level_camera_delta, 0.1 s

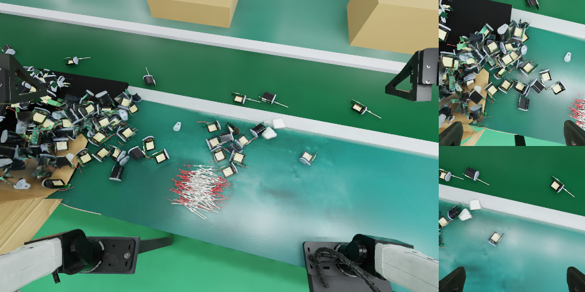R 336 251 220, 0 89 45, 100 0 0, 92. L -354 252 218, 3 90 44, 100 -2 -1, 92. Camera 557, -1 91 41, 100 1 0

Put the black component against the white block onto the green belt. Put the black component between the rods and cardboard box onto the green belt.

R470515506504514500497 L506514485504502501497
